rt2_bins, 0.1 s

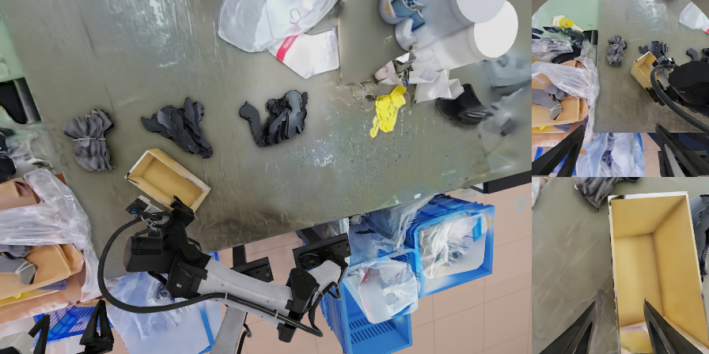R 355 301 88, 44 23 -87, 51 -86 3, 57. L 246 450 304, 60 -3 -80, -3 -100 1, 92. Camera 493 87 710, -20 -13 -97, -22 -96 17

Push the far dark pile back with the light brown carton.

0 121 123 140 126 130 128 79 128 128 128 128 128 128 0
